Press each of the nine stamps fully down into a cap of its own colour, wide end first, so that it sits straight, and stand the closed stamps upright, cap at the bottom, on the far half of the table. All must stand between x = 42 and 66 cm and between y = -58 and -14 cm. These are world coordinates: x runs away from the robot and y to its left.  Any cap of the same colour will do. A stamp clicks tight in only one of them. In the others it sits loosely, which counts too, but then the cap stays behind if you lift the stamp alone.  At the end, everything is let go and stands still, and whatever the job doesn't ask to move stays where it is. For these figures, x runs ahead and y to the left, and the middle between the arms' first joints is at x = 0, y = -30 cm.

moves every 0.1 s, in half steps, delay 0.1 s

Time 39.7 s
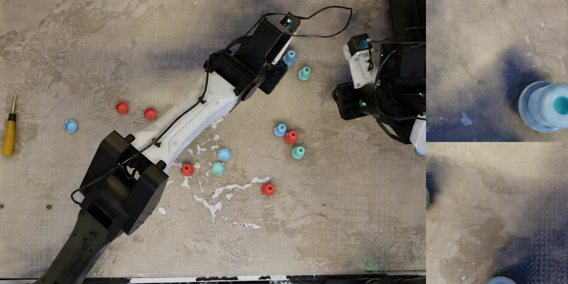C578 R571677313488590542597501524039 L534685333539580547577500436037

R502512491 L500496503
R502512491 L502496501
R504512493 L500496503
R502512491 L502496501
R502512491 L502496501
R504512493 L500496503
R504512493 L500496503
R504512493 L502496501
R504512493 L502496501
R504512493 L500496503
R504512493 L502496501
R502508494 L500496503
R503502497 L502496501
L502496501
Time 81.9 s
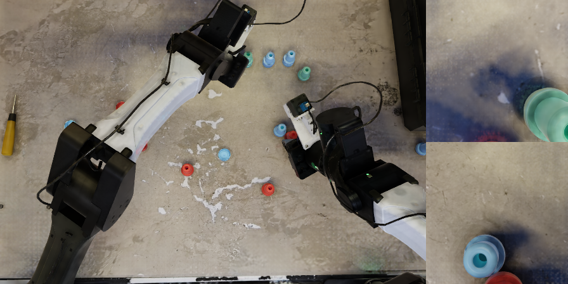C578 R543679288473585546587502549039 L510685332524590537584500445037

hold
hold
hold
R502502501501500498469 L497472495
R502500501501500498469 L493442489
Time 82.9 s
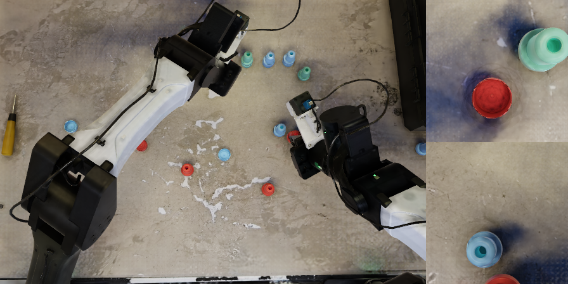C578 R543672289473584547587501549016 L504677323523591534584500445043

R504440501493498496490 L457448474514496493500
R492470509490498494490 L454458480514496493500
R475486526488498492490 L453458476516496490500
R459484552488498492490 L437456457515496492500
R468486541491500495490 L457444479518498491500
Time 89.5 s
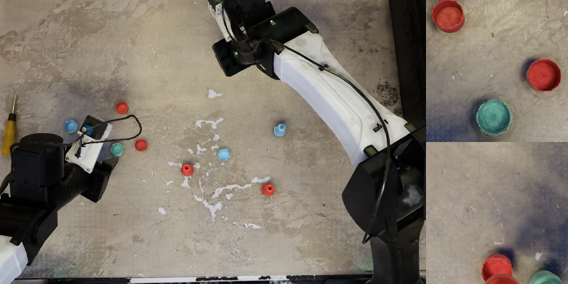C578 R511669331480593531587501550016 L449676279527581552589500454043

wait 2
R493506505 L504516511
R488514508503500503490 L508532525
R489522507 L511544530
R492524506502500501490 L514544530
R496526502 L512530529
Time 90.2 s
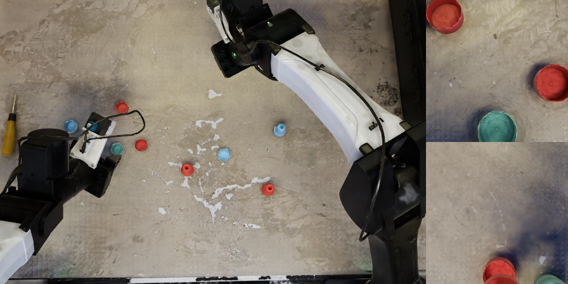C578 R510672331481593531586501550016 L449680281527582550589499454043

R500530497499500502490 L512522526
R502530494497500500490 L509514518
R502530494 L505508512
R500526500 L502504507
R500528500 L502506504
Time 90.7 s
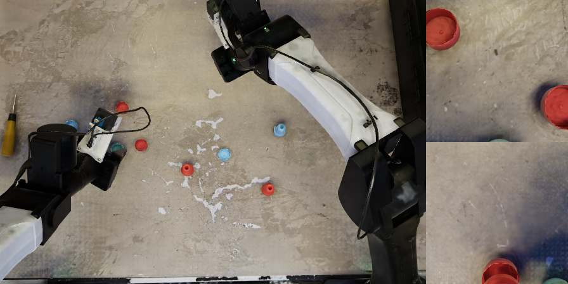C578 R510676330481594530586501550016 L451683285528581552588500453043

R499524502 L502508501
R499524502 L502508501
R499522502500500500490 L502510501
R496522505502500501490 L500510500
R496520507503500503490 L500508500
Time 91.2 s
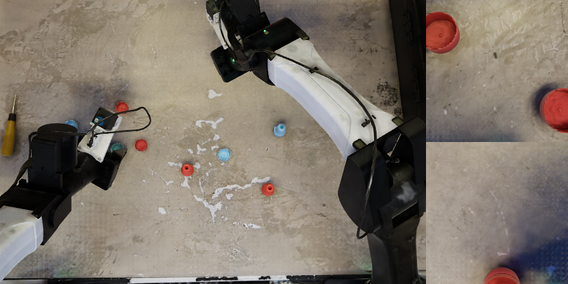C578 R510677331480593531586501550016 L451683285529580552588499453043

R495514509505500504490 L499506502
R496514507 L497506500
R496514507505500504490 L497506500
R499514504506500505490 L497506500
R500516500506500505490 L497506500
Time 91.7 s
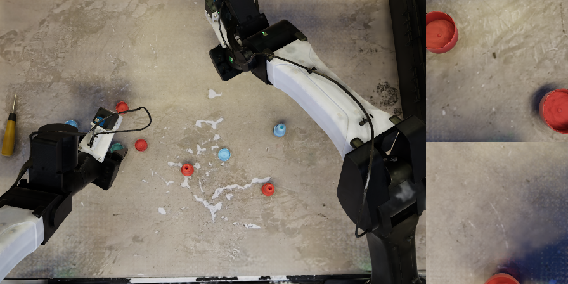C578 R509677333478591534586501550016 L452683285529580552588499453043

R505520491506500505490 L497506500
R508524488505500504490 L497506500
R512534479505500504490 L500506500
R516542472503500503490
R521552463497500500490
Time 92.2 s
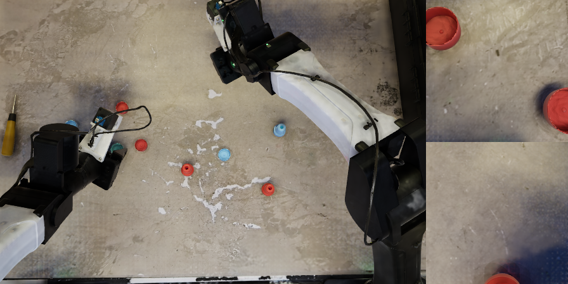C578 R509678333475588541586501551016 L451684285527581552589500454043

R525558458491500495490
R527564452485500493490
R529566451482500490490
R530570449478500489490
R532574446475500487490
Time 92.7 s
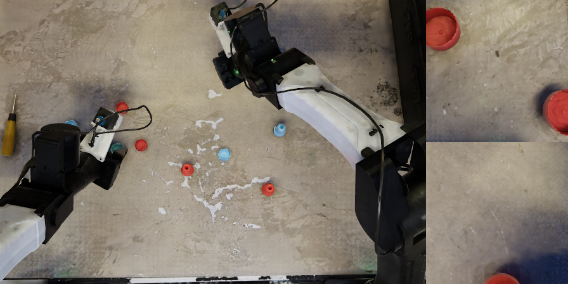C578 R509678332471584547586501551016 L451684285527581552589500454043

R533578442473500485490
R536584439470500485490
R537588434469500484490
R540592431466500482490
R540592431466500482490
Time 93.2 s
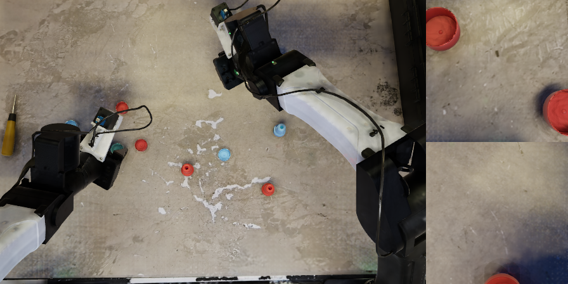C578 R509678332471583548586501551016 L451684285527581552589500454043

R540590431466500482490
R540590431466500482490
R540590431466500482490
R540590431466500482490
R540592431466500482490
R540592431466500482490
R540592431466500482490
R530566449475500487490 L500500500500500500473
R521544466482500490490 L500500500500500500473
R521544466482500490490 L498500499500500500486
R510520482491500495490 L498472499500500500493
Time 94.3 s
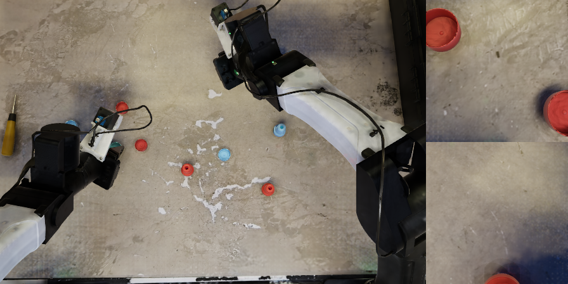C578 R509678332471583548586501551016 L451684285527581552589500454025

R501496498500500500490 L498444499500500500493
R503498497498500499514 L518422507500502500493
R503500497498500499512 L536408520503504500490
R503500497498500499510 L540426515499506502490
R500478500 L547460513493504502490
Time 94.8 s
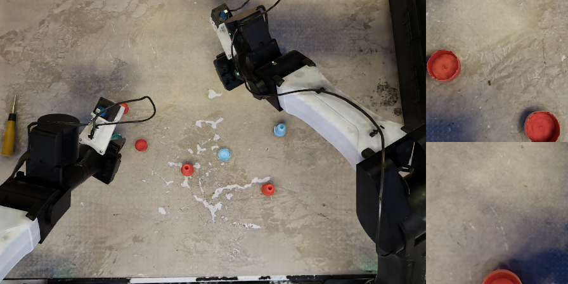C578 R509678332472584547586501551028 L455673288529579554587501452025

R500458500 L555482515493502502490
R499440502 L567494523493502502490
R510420498503502503512 L570498528496502502490
R524402494503504503512 L570492538499500502490
R533390489503506503507 L567488541500500500490
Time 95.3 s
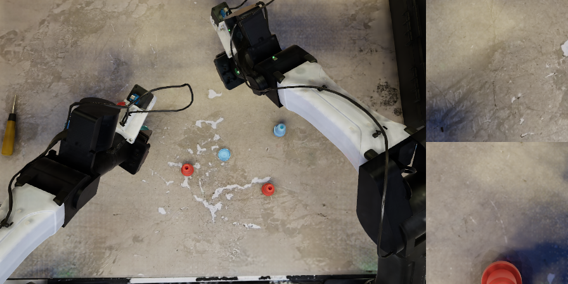C578 R510676330474586544586501550036 L469671291531581549584500446025

R554396488505510504500 L572486545503500500490
R573414485506512505500 L573486544503502500490
R588440483503514503500 L573488541
R594464475499514502500 L574486542501502498490
R589472473499512502500 L574488542501502498490
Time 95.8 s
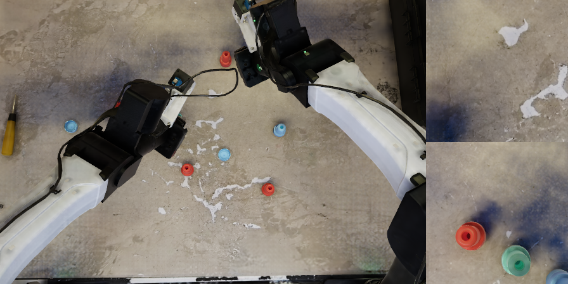C578 R521665327476586544589501545039 L486671298534581548582500443025

R584472469499510502500 L570490541500502500490
R584466472502508501500 L571494537499504502490
R583462473503508503500 L572494535
R580466473503506503500 L571496534497504503490
R580468471500506503500 L571496534497504503490
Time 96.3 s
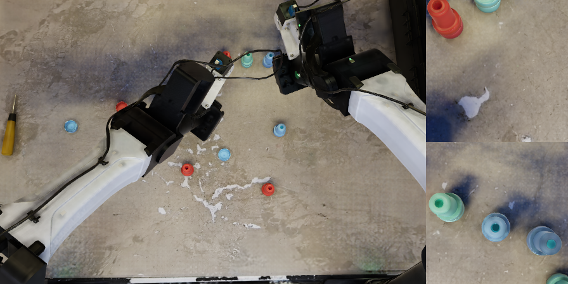C578 R539665322483589543593501536039 L503670307537580547579500439025

R578472469500504503500 L569500533497504503490
R577474468500504503500 L567500533497504503490
R572474467500502503500 L568504531496504505490
R568474469502502501500 L571504531495504506490
R559476471502500501500 L566506527495504506490
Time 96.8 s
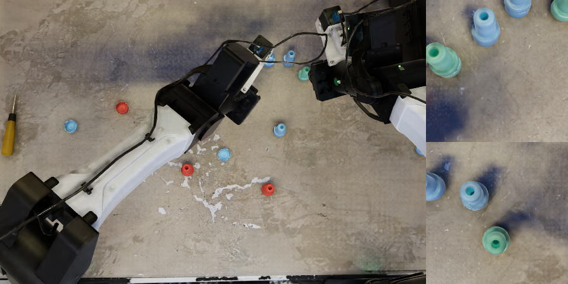C578 R556664318487590541596501528039 L519670314539580546576499435025

R553478471502500501500 L563504525495504506490
R549480473500500503500 L562502526495504506490
R541480477 L552500525496504505490
R538484477502498504500 L546510520496504505490
R535488477503498503500 L540522515496504505490
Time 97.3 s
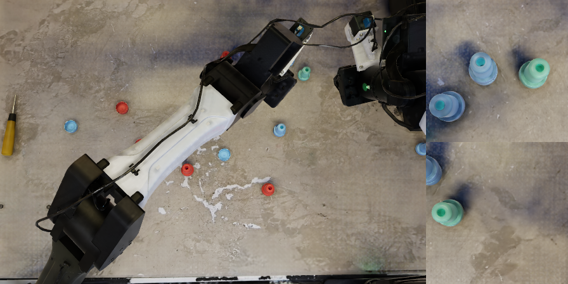C578 R568663315490591540597500524039 L535669322542579545574500432025

R527496478 L538524517499504502490
R519500484 L535524514500504500490
R506500490506496502500 L520532507
R500494500509496505500 L509536502497502503490
R497490503510496503500 L504538498
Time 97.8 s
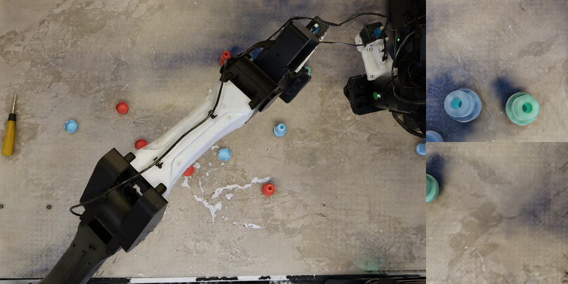C578 R573667311491593537597500522039 L543673325543578545572500431025

R498488506510496503500 L503532500497500503490
R499488504510496503500 L503530500
R499486504509496505500 L501532498497500503490
R499486502509496505500 L501532498497500503490
R499484502507496504500 L500534497
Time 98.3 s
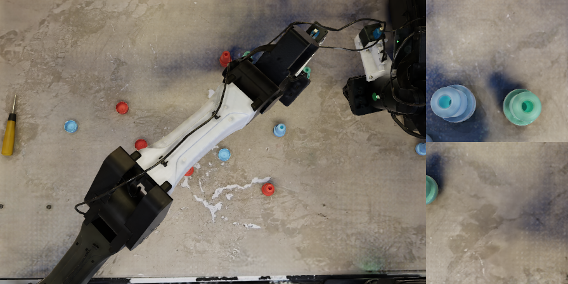C578 R573667311491592538597501523039 L543677324542579544572500431025

R499486502507496504500 L498536496496500505490
R499484502507496504500 L498536496496500505490
R499484502507496504500 L500532497
R499484502507496504500 L498526499
R499484502507496504500 L498518499
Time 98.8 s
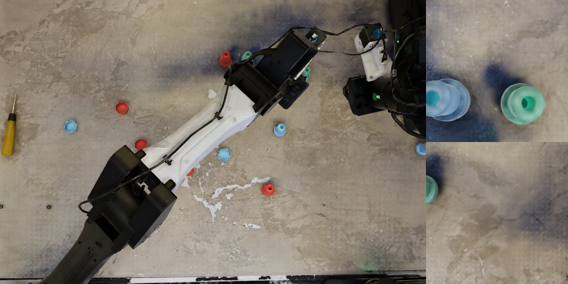C578 R573667311491592538597501523039 L543681323541581542572500430025

R499484502507496504500 L499514502
R499486502507498504500 L499512502
R497486503506498502500 L499512502
R497490503 L497514500
R497494503 L499512502
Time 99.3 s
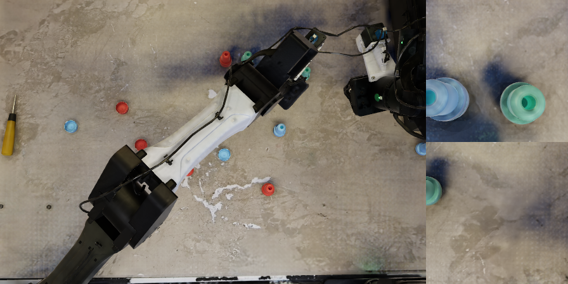C578 R573666311489591539597501524039 L543681323541581542572500430025

R499494502 L497514500
R499494502 L497514500
R499494502 L497514500
R499494502 L497514500
R499494502 L497514500
R499494502 L497514500
R499496502 L497514500
L497512500
L497508500
L497504500
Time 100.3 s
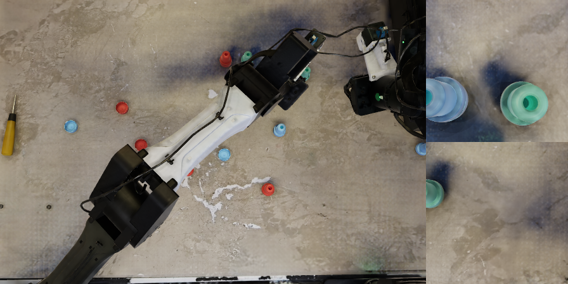C578 R572665312489591541597501524039 L543683323541581542572500430025

hold
hold
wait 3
L499504502
L502512501
L499510502500500500514
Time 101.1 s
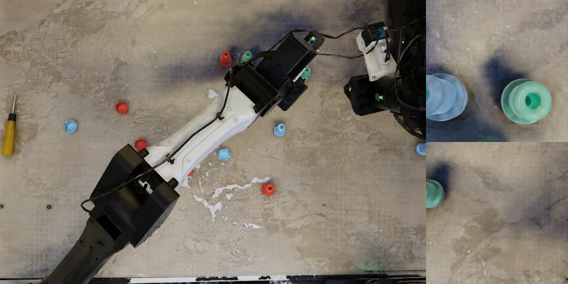C578 R572665312489591540597501524039 L543684323540581542572500430025

L502506501500500500513
L502504501500500500509
L502504501
hold
hold
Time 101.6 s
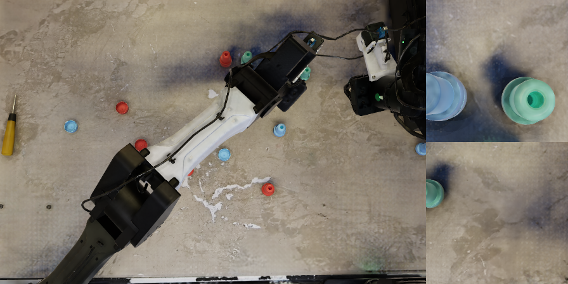C578 R572665312489591540597501524039 L543684323540581542572500430037

L495472496
L491442492
L491444492
L481422479500500500507
L475394468501500498507
L468374460501500498500
R488496508 L463380451503500497500
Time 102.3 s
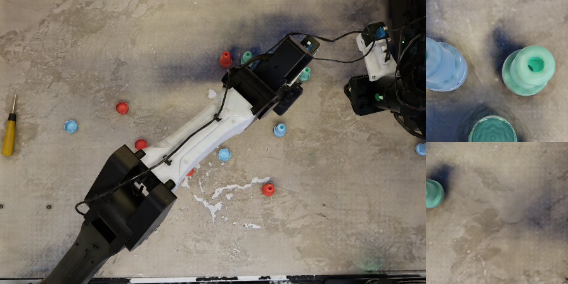C578 R572665312489591540597501524039 L539683320537584539572500431043

R473492516500498500500 L456404437
R464488524500496500500 L448436425500498500500
R469490524 L469450450
R469498524 L475448458505498494500
R468506520494500498500 L471448454506498492500
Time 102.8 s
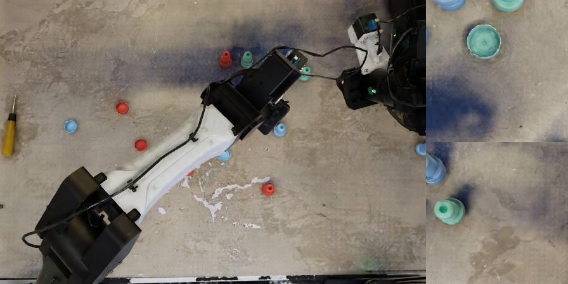C578 R567662315486589543596501528039 L530675307534587536572500431043

R458504525494500498500 L455446438505498494500
R470506520494500498500 L474438460509498492500
R477510518494502498500 L478436461511500491500
R481514516493504496500 L474444457508498491500
R473518516493502496500 L455456438504498495500
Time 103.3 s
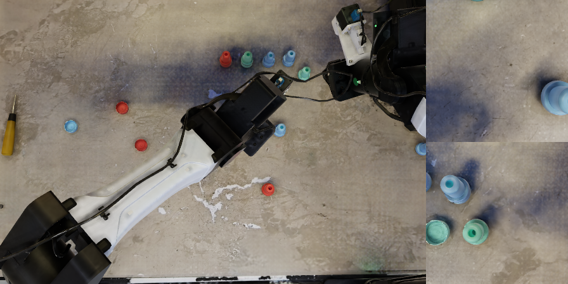C578 R560661318484589543595502531039 L522674296533587536573501431043

R478516513495502496500 L471454457505498494500
R485520508495504496500 L472458458505498494500
R492524509495504496500 L468466454504498495500
R491530511495504496500 L452478439501498498500
R491528511495504496500 L462474449
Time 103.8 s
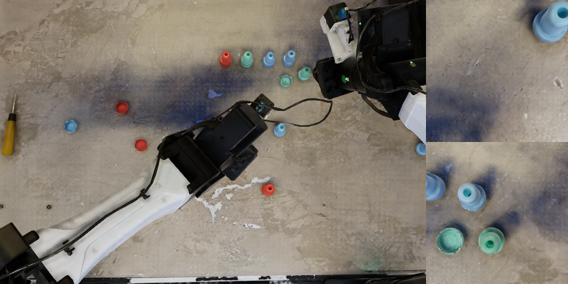C578 R556663319484590541595502532039 L513674284531589534573501432043

R492528509 L463474453501498498500
R495530509 L461480454503498500500
R495530509 L462484455502498501500
R496538505 L460498461499498502500
R496540502495504496500 L465504473500498500500
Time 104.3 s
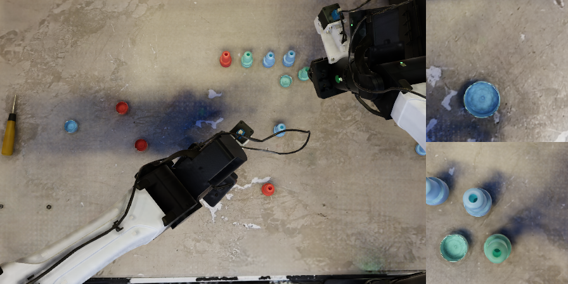C578 R554665320483590541595502533039 L504676273528591532573502432043

R499538502495504496500 L468506479500498500500
R500532503495504496500 L489490501504498495500
R502526501497504497500 L511472525509500489500
R502524501495504496500 L521462534512500486500
R503524500495504496500 L518466531509500489500
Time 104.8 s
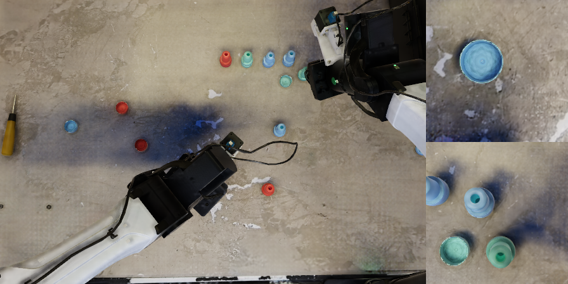C578 R554667320483589541594503533039 L500681270526592530574502432043

R502522501495504496500 L518466528508500491500
R502522501495504496500 L521466528508502491500
R502522501495504496500 L519470527506502492500
R502522501495504496500 L518474525506502492500
R502522501495504496500 L518474525506502492500
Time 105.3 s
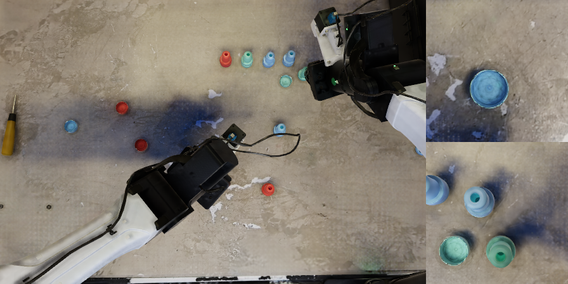C578 R554667320483590541595502533039 L502678274529590533574501433043

R502518501495504496500 L518474523506502492500
R503510503 L514474520505504494500
R503500503 L513476516504504495500
R503496503 L510478513504504495500
R500496503 L508480512
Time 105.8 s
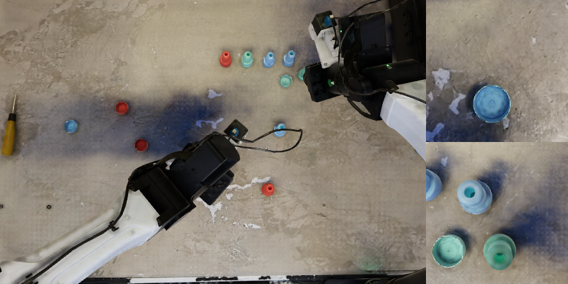C578 R554670320485591539595502531039 L504677276530589535575501433043

R500496503 L507480511
R500496503 L507480511
R500496503 L505480510
R500496503 L507480511
R500496503 L506480508
R500496503 L506480508
R500496503 L505480510
R500496503 L506480508
L508480509
L506480508
L508480509
L508480509
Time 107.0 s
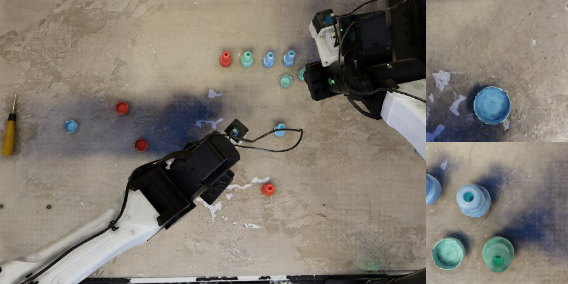C578 R554670320486591540595501531039 L504677276530589535574501433043

L506480508
L506480508
L508480509
L506480508
L508480509
L508480509
L508480509
L508480509
L506480508
L505482510
L503486505
L503488503
L504488501
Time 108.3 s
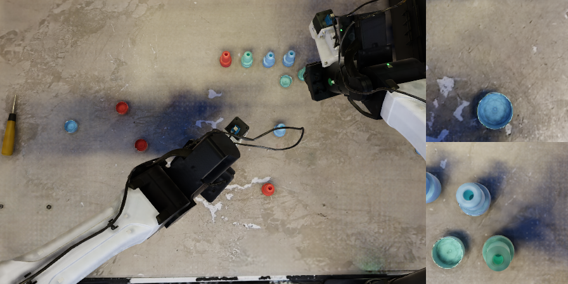C578 R554670320486591540595501531039 L504676277531588536574501433043

L503490500
R496514507 L509502511
R493526515 L514514517
R490532518 L519522524
R491520516 L514514517
R490510518507500501500 L514508514
R489504519509500502500 L517502514
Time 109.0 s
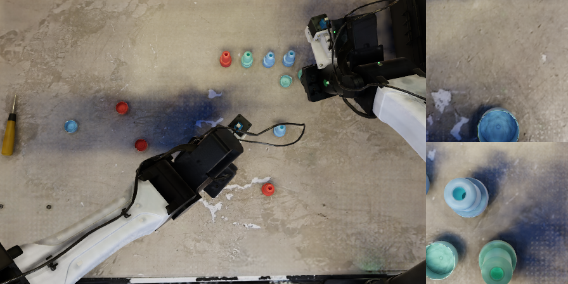C578 R554675321487592537595502531039 L505681279530589535574502433043

R489510519509500502500 L517506514
R489514517 L515510513
R491510514 L511504509
R491510511 L511502509
R491510511 L511502512
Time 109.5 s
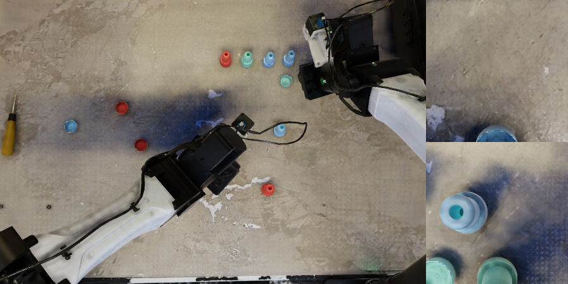C578 R553677323486591539595501531039 L507683280530588535574502433043

R491512511 L511506512
R492510509 L509504508
R494504508 L508500506
R492500506 L507494504
R492498506 L507494504
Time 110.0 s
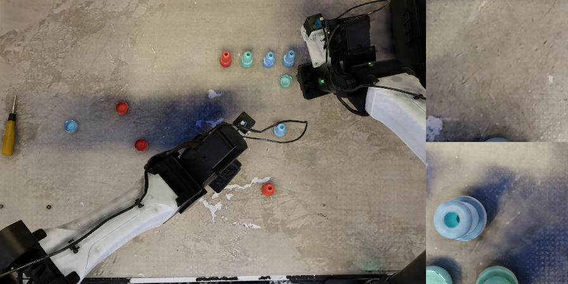C578 R553679324486591539595501531039 L508685282531588536574501433043

R493498505 L506494502
R493498505 L506494502
R493498505 L506496502
R493498505 L506496502
R493498505 L506496502
R493498505 L506496502
R495500503 L506496502
L503496503
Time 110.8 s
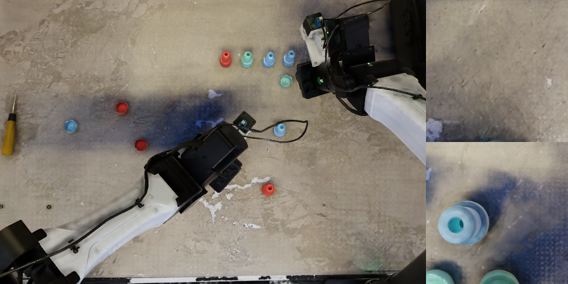C578 R552679324486591540595501531039 L508684282531588536574501433043

L503498503
L503498503
R500504497 L502498501
R501504496 L502496501
R501504496 L502496501
R501504496 L502496501
R501504496 L502496501
R501504496
R501504496 L502496501
R501504496 L502496501
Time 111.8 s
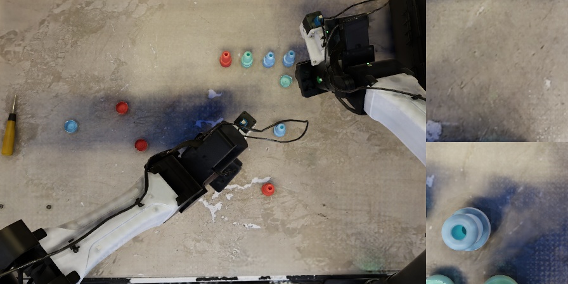C578 R552678325486590541595501531039 L508684282532588536574501432043

R501504496
R501504496
R500504497
hold
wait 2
R501502498497500500469
